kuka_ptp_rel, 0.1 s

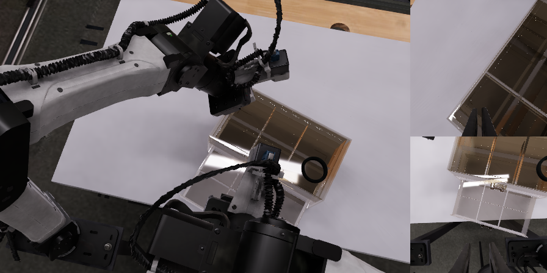R joints 83 61 58 -79 26 88, 92 -70 186, 45 6 -89, -8 -99 -11, 23. L joints -35 99 68 -27 21 31, 314 -61 119, 20 -58 -79, -95 -31 -1, 6. Camera 14 -40 709, 33 7 -94, 20 -98 0

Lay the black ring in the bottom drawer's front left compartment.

R: PTP_REL {A1 -12.89, A2 -5.92, A3 -2.73, A4 3.54, A5 -6.02, A6 -12.44}
R: GRIP(21.8)
L: PTP_REL {A1 -0.07, A2 -0.09, A3 -0.12, A4 0.15, A5 -0.18, A6 -0.32}
L: GRIP(6.2)
